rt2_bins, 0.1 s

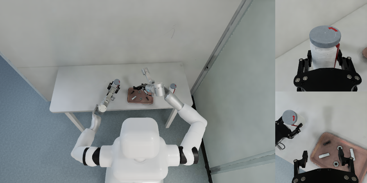R 539 -10 184, 56 47 -69, 45 -86 -22, 67. L 611 180 95, 93 -36 -7, -36 -87 -35, 52. Camera -147 31 1257, 51 -3 -86, -1 -100 2

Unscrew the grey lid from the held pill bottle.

0 129 133 127 130 131 129 0 126 119 129 138 119 126 211
